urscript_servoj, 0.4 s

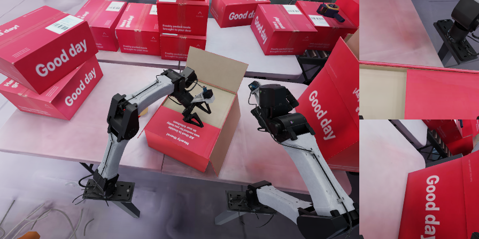R joints 20 58 69 -49 45 -35, 288 -331 344, 77 -47 -43, 10 -58 81, 94. L joints -37 125 118 -69 58 62, 282 -83 221, -41 -75 -51, -91 37 17, 94. Camera -184 10 864, 57 2 -82, 7 -100 3
servoj([0.3516, 1.0187, 1.2070, -0.8522, 0.7891, -0.6121]) # right
rq_move(2) # right
servoj([-0.6490, 2.1856, 2.0629, -1.2043, 1.0139, 1.0752]) # left
rq_move(0) # left

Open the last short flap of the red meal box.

rq_move(0) # right
servoj([-0.6828, 2.1508, 1.9448, -1.1783, 0.8982, 1.0979]) # left
